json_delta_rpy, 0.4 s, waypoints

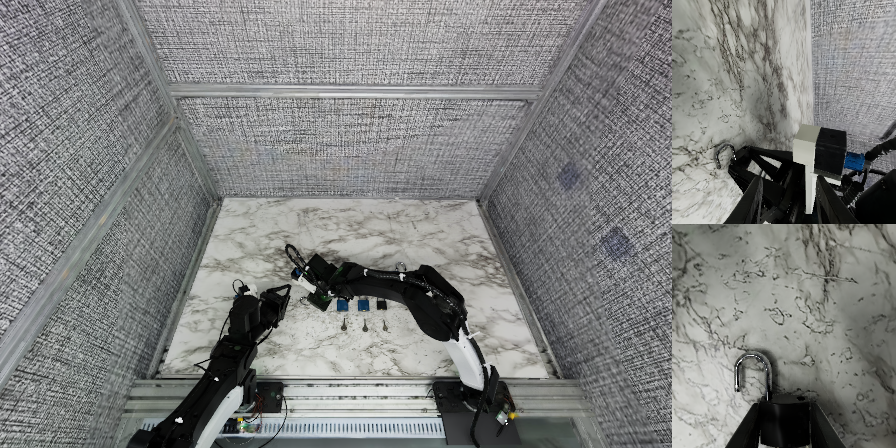R 282 129 14, 18 37 -91, 89 -46 -1, 32. L 257 210 102, 81 -44 -38, 33 -18 92, 38. Camera -119 68 887, 64 -1 -77, 0 -100 1

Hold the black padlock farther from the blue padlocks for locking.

{"right": {"position": {"x": -2.5, "y": 0.6, "z": 13.0}, "rotation": {"roll": -0.3, "pitch": 0.4, "yaw": 0.5}, "grip": 0.00}, "left": {"position": {"x": -2.2, "y": -15.7, "z": 2.3}, "rotation": {"roll": -1.0, "pitch": -0.4, "yaw": -7.0}}}
